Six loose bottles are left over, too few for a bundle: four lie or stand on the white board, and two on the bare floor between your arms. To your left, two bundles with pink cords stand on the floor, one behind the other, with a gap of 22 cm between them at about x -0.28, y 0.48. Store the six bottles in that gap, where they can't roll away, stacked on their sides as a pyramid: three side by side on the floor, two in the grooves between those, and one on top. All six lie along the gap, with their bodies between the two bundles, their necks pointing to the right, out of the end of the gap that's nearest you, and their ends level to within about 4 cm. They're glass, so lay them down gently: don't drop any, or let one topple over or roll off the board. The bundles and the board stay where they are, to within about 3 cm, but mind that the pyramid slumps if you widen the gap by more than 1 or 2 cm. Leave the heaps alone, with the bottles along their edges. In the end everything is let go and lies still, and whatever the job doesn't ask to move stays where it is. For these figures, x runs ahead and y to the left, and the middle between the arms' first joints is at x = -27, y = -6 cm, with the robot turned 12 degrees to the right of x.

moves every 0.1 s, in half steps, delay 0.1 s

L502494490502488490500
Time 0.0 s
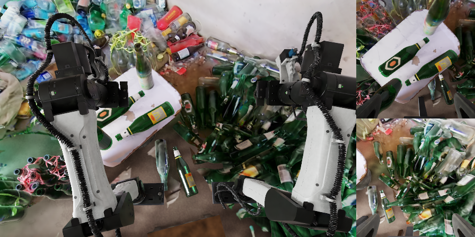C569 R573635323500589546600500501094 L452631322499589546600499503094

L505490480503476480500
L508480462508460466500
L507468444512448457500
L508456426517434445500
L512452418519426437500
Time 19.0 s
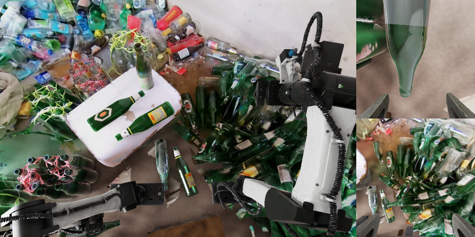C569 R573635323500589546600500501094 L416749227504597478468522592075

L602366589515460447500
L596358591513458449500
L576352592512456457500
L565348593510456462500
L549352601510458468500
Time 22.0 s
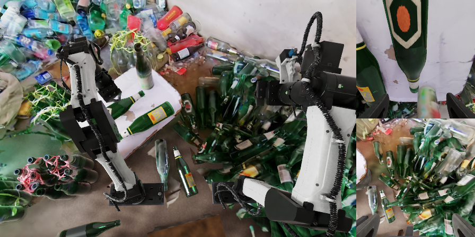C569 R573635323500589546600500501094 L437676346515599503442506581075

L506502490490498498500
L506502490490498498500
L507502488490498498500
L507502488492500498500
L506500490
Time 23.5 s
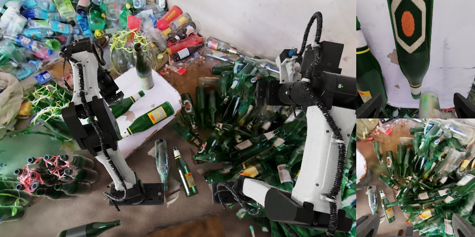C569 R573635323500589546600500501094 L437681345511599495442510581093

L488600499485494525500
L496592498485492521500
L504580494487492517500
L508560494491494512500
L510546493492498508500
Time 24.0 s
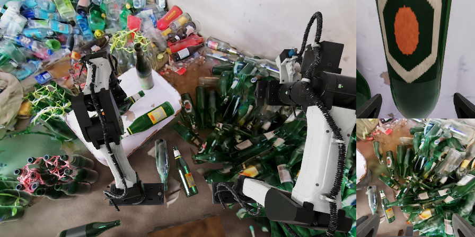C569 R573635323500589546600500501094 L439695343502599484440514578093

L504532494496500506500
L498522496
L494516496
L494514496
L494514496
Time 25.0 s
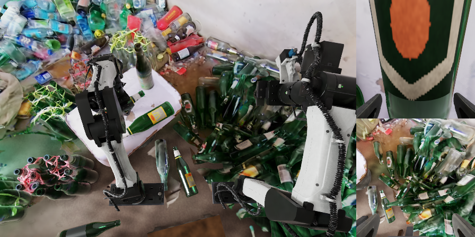C569 R573635323500589546600500501094 L440700342499598481439514578093

hold
hold
hold
L500498500500500500460
L500498500500500500460
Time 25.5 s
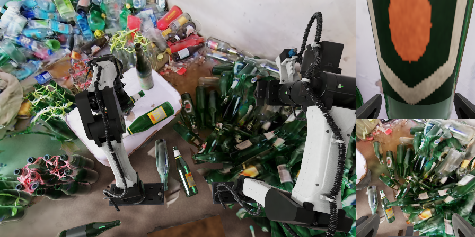C569 R573635323500589546600500501094 L440700342499598481439514578074

L500498500500500500460
L500498500500500500460
L500498500500500500460
L500498500500500500460
hold
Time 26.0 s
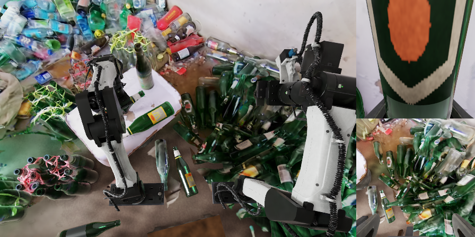C569 R573635323500589546600500501094 L440700342499598481439514578065

hold
L500480490496500500490
L501464480492502500490
L493442478494508502490
L485420475496512502490
L464406462498520504490
L446396449502528504490
L422392424504530506490
L405394401504530506490
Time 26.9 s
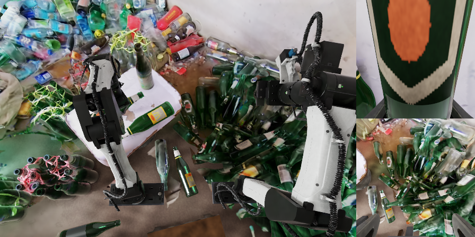C569 R573635323500589546600500501094 L436693338499598481446515583065

L398410373500528506490
L397426361500528506490
L399442353500528508490
L397448355502528510490
L397456361505530516490
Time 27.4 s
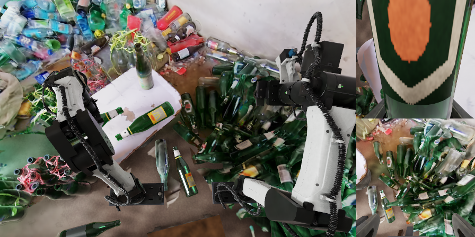C569 R573635323500589546600500501094 L418685315499598480452517586065

L395464365509530520490
L397472363509530526490
L397476363507530530490
L395478361504530536490
L391480360504532542490
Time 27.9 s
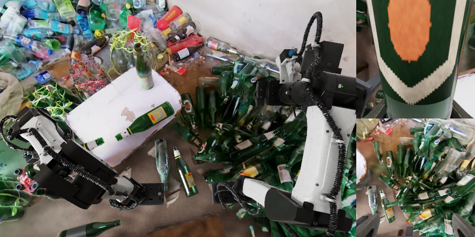C569 R573635323500589546600500501094 L402685281496598483457514589065

L387484356501530552490
L379484354497530560490
L375488352491526568490
L363488353486524575490
L373508360482524573490
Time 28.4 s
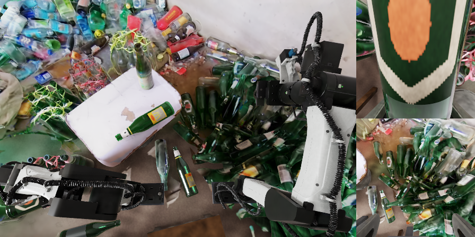C569 R573635323500589546600500501094 L393694248482597483459508591065

L378522368480522571490
L399552395481522561490
L414578414481522551490
L443606445488520533490
L458618464493516522490
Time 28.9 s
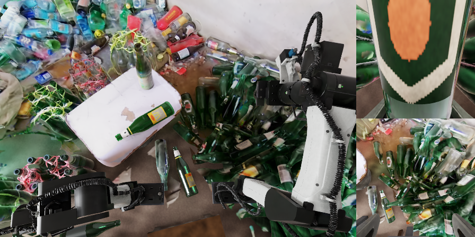C569 R573635323500589546600500501094 L395720229476595480462510592065

L457616486495514516490
L454612498497514514490
L446594505499514516490
L439584509499514518490
L423564510497514522490
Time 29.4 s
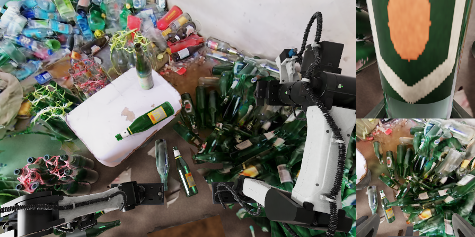C569 R573635323500589546600500501094 L407748231493599485467512594065

L415552510497514524490
L420534506497512524490
L432524503499508522490
L440508499499506522490
L444498497499506522490
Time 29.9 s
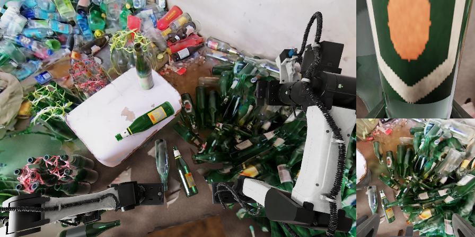C569 R573635323500589546600500501094 L406760234496599486473513595065

L442490497499506522490
L440490495499506522490
L442490497499504522490
L442490497499504522490
L446490497499504520490
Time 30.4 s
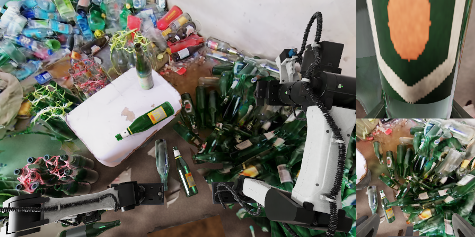C569 R573635323500589546600500501094 L404761234494599485473512595065

L456490498499504518490
L468492498499504512490
L480494499500502508490
L488494499
L492496500
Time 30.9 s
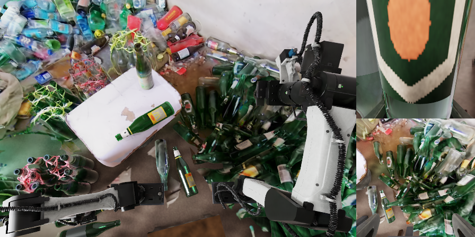C569 R573635323500589546600500501094 L400760234487598485474511596065

L494496500
L496496500
L496496498
L496496498
L496496498
L496496498
L498496498
L498496498
L496496498
L498498498
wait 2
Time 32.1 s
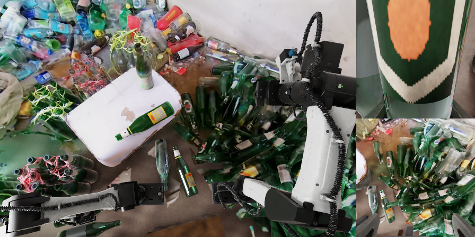C569 R573635323500589546600500501094 L399760234486598485474511596065

hold
L506504500
L510508502
L512508503500500498490
L520514503
L528518503502500494490
L530520503502500492490
L534526506502502490490
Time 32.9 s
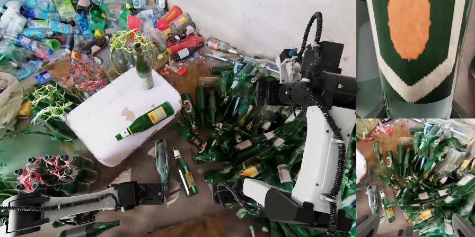C569 R573635323500589546600500501094 L397760234484597484474511596065

L538532508503500488490
L540534506503500488490
L540538504505500486490
L536538502505500486490
L530534499505500488490
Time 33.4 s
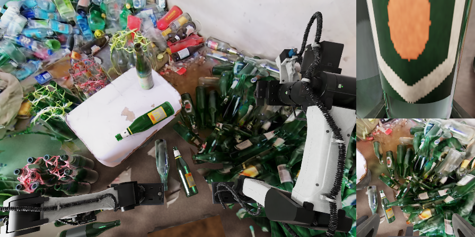C569 R573635323500589546600500501094 L399761234485598485475511596065

L530532493503498488490
L533530490503498488490
L536530492503498488490
L537528490505500488490
L537528490505500488490
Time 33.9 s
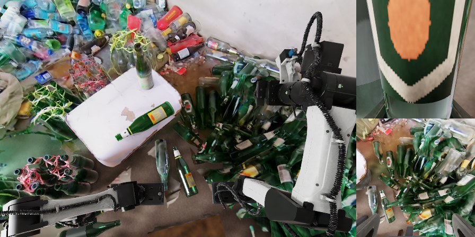C569 R573635323500589546600500501094 L399763232486598485475511596065

L534526492505500488490
L534528492503500488490
L534528494505500488490
L536528496505500488490
L538528494505500488490
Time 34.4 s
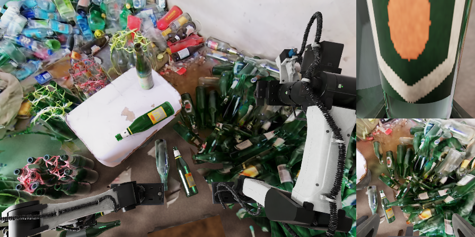C569 R573635323500589546600500501094 L400763229486598486475511596065

L538530492502500490490
L536530494502500490490
L534536496502498490490
L532538500502498490490
L530536499502498490490
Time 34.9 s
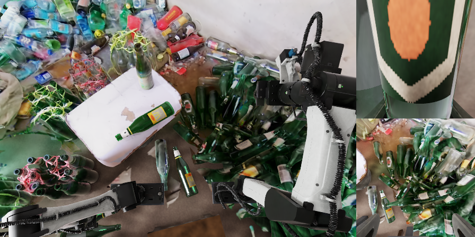C569 R573635323500589546600500501094 L401765227487598486476510596065

L530530501502498490490
L528526501502498492490
L528524501502498492490
L528524501502496492490
L528524501502496492490
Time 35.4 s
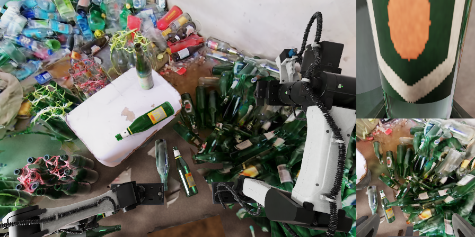C569 R573635323500589546600500501094 L401766227487598486476510597065

L526520503502498492490
L520512503502498494490
L510504502
L504502500
L504502502
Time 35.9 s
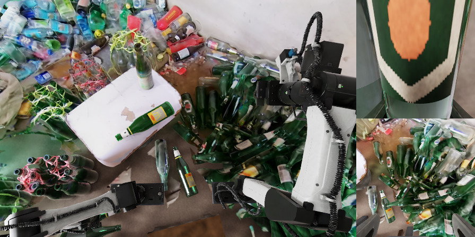C569 R573635323500589546600500501094 L404768227490599487476510597065

L504502500
L504502502
L504502502
L504502500
L504502500
L504502502
L504502500
L504502502
L504502502
L500500500
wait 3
L500500500500500500514
L500500500500500500507
L500500500500500500505
L504500500
L508500502
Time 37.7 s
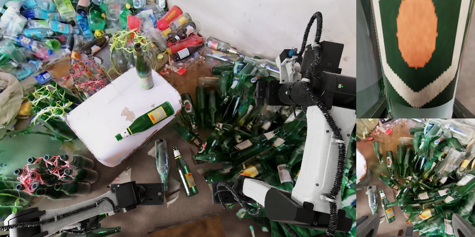C569 R573635323500589546600500501094 L403768227489599487476510596071

L510500502
L510500502
L510500504
L506500502
L514490507502500494500
L521480511502498490500
L543460520507496480500
L555438527509492474500
L578406542514482461500
L603388557519472449500
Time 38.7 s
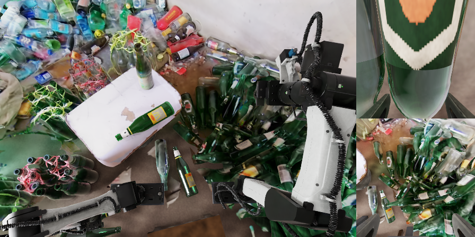C569 R573635323500589546600500501094 L409762229499600491473508596071

L611368572521468443500
L614352582521466441500
L602340587521466445500
L594330591519464449500
L583330596518462455500
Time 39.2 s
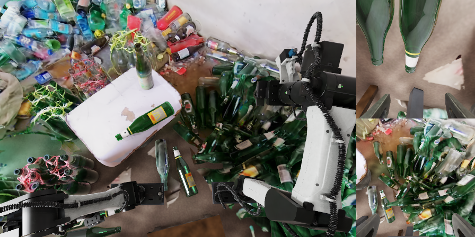C569 R573635323500589546600500501094 L419738238519598499460509591071

L571330598518462459500
L551336603520462465500
L539340608522464467500
L532350624526468469500
L527360636528472469500
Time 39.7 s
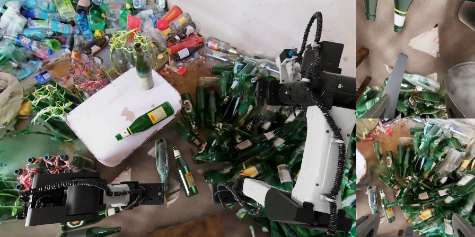C569 R573635323500589546600500501094 L420708256528595512445506583071

L531376650530480463500
L534386658532484460500
L542400662530488453500
L548412665529490447500
L556420665527492445500
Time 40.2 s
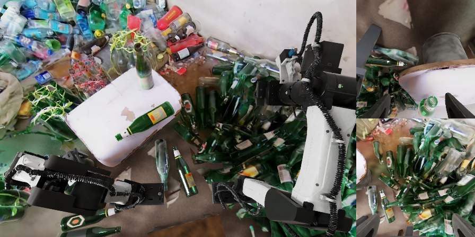C569 R573635323500589546600500501094 L418693282538589526444499583071

L558420665525492445500
L562418663523492445500
L564418663523492443500
L568420660521492443500
L570420658521494441500
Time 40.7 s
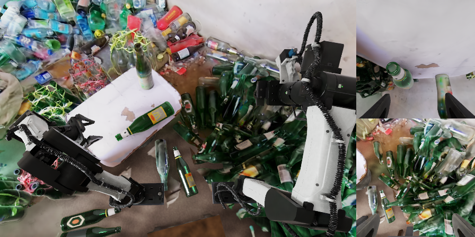C569 R573635323500589546600500501094 L425684317559571538448498585071

L573422654519496443500
L573422652517498443500
L573426640515500447500
L572430630515500449500
L567438607512500453500
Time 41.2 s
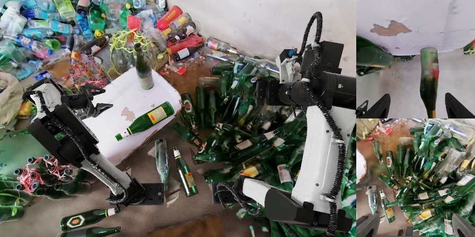C569 R573635323500589546600500501094 L434677348574552543451497587071

L561442595510502458500
L552450579510504464500
L547456568507504470500
L542464548505504474500
L536470534503504478500
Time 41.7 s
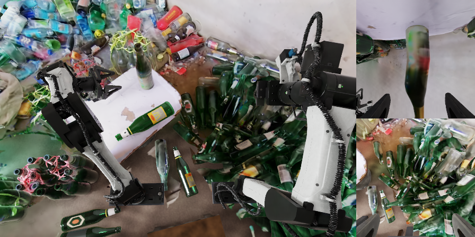C569 R573635323500589546600500501094 L441674362581541543454497589071

L529472521501502482500
L523472513501500484500
L522472507499500484500
L522470507501500484500
L522470507501500484500
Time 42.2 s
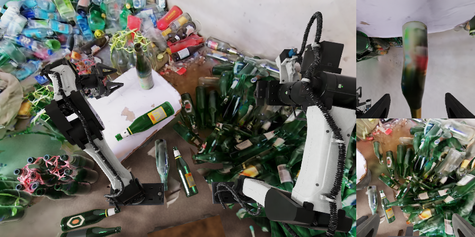C569 R573635323500589546600500501094 L442674365582539542455498589071

L522470507501500486500
L520474507501502488500
L514480503500502490500
L508488498498500492500
L502500494496500494500
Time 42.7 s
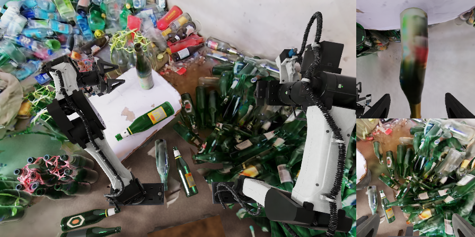C569 R573635323500589546600500501094 L445670366584534543455499589071

L500506496
L500508496
L498506498
hold
hold
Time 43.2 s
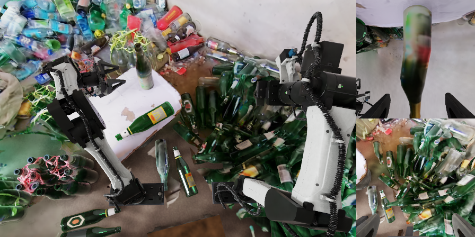C569 R573635323500589546600500501094 L445670366585533542455502589071

hold
L508502508502502502523
L517502519500502502523
L535502530500506504512
L550502543502508504500
L564502549504510504500
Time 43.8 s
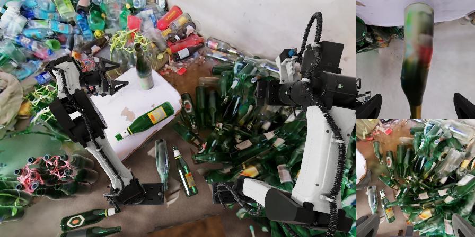C569 R573635323500589546600500501094 L450670368586533539458502591093

L570504551504512504500
L562504545504510504500
L554502541506510504500
L539500530506508504500
L527500525506506504500
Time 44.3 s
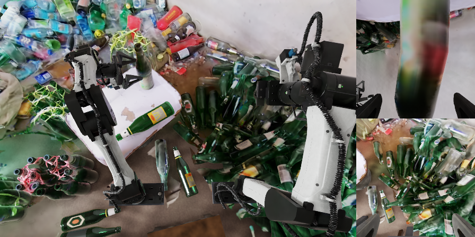C569 R573635323500589546600500501094 L463671373589533531466502594093

L513500519506502504500
L505502514
L501502514
L499502512
L501502512
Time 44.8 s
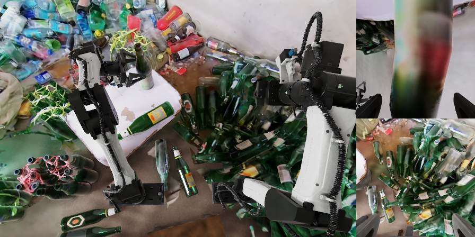C569 R573635323500589546600500501094 L465671375590533530468501595093

L501502512
L502502510
L502502506
hold
hold
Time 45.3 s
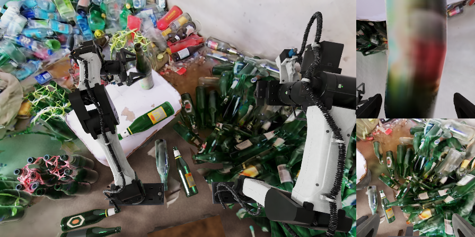C569 R573635323500589546600500501094 L465671376589533531468499595093

hold
hold
hold
L498502498498500502460
L498500498498500502460
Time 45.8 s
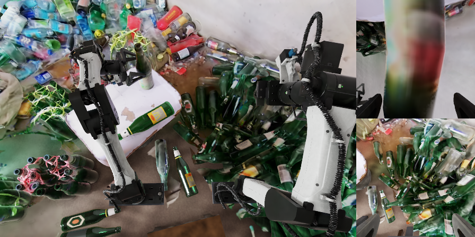C569 R573635323500589546600500501094 L465671376589534531468499595074

L500500498498500500460
L500500500500500502460
L498500500500500502460
L498500500500500502460
hold
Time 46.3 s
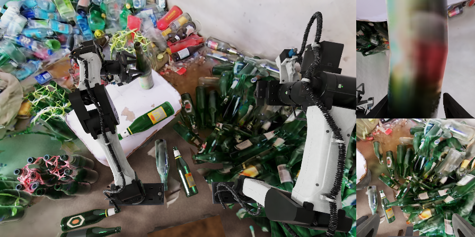C569 R573635323500589546600500501094 L465671376589534530468499595066

hold
L502480494498500498490
L505458488496502496490
L499436482504502504490
L493412476514504509490
L476406449523504519490
L460394422530506532490
L433394391530502540490
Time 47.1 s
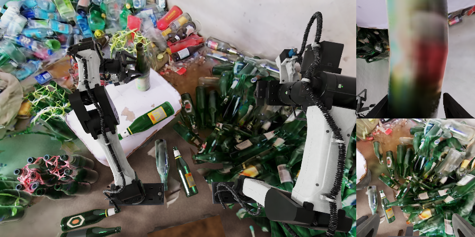C569 R573635323500589546600500501094 L463669372584547527472496596066

L408398369528498545490
L395424359524496547490
L393450355518498549490
L397476353512500549490
L401488353510500549490
